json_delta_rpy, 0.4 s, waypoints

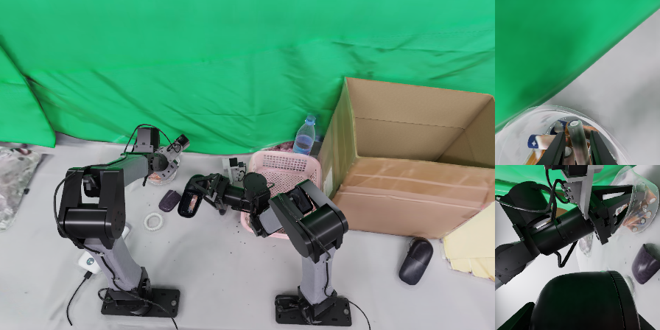R 292 102 138, 25 97 -5, 12 -8 -99, 77. L 433 229 46, 57 -11 -82, -60 -73 -32, 25. Camera -109 -40 877, 55 0 -84, 4 -100 2

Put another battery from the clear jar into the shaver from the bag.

{"right": {"rotation": {"roll": -0.1, "pitch": 0.1, "yaw": 0.0}, "grip": 0.39}, "left": {"position": {"x": 5.8, "y": 1.7, "z": -6.1}, "rotation": {"roll": 1.1, "pitch": 0.3, "yaw": 1.7}}}
